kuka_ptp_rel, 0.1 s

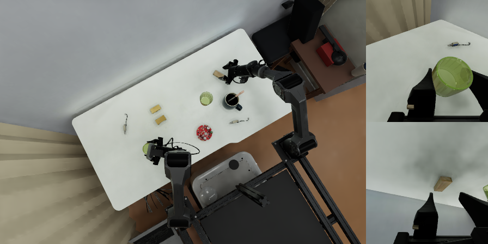R joints -7 146 -84 74 25 66, 508 -265 53, 44 37 -82, -64 77 0, 62. L joints -28 140 -46 -79 -58 -3, 344 310 65, 55 62 -56, 76 -65 4, 64. Camera 225 162 1258, 13 -7 -99, -50 -87 0

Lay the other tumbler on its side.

R: GRIP(62.2)
L: PTP_REL {A1 2.07, A2 -3.18, A3 1.78, A4 2.40, A5 4.15, A6 -0.69}
L: GRIP(23.3)
